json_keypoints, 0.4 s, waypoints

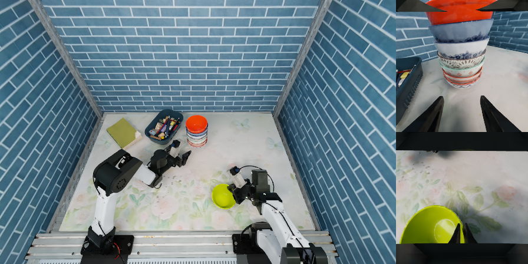R 218 -213 55, 48 54 -69, 63 -76 -16, 10. L 427 3 68, 75 -64 -18, -65 -76 0, 64. Camera -127 -58 883, 64 -1 -77, -1 -100 0
{"right": {"points": [160.4, -277.6, 138.0, 208.8, -201.9, 57.1, 227.4, -224.5, 52.5]}, "left": {"points": [336.9, 79.9, 89.2, 399.5, -28.7, 67.7, 454.1, 35.6, 67.6]}}

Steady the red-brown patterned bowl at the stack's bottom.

{"right": {"points": [167.4, -267.5, 250.6, 226.0, -202.6, 167.8, 236.8, -219.2, 164.9]}, "left": {"points": [336.7, 79.9, 89.2, 399.4, -28.7, 67.8, 454.0, 35.7, 67.6]}}
